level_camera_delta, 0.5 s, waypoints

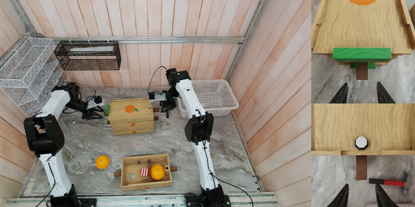R 38 733 570, -41 91 -3, -11 -2 99, 43. L -299 743 534, 70 71 7, 10 0 -99, 42. Camera 882, 0 77 63, 100 0 0

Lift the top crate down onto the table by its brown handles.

R499508500497499500499
